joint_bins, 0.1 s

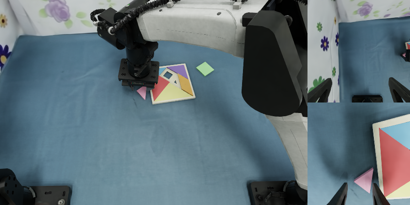R joints 50 138 115 -66 0 56, 301 54 22, 2 2 -100, -9 -100 -2, 40. L joints 12 78 99 -85 6 12, 277 351 316, 46 -1 -89, -2 -100 0, 94. Camera -5 31 497, 47 -3 -88, -2 -100 3

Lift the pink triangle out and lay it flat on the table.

128 129 127 129 128 128 111 128 128 128 128 128 128 255
